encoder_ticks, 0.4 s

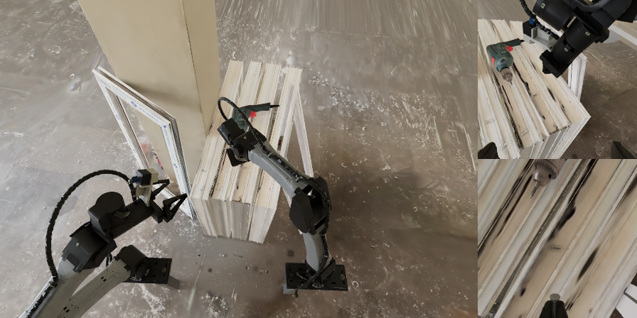R joints 40 118 111 -63 16 16, 389 -39 762, 42 0 -91, 34 -93 16, 4. L joints -33 28 44 -32 11 -13, 178 154 910, 69 -68 -26, -63 -73 26, 81. Camera -118 -38 1593, 51 1 -86, 3 -100 1
2509,3389,3307,1327,2232,2225,4,1675,2362,2553,1685,2177,1904,81

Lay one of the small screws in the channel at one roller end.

2485,3384,3460,1067,2415,2466,0,1675,2362,2553,1685,2177,1904,82
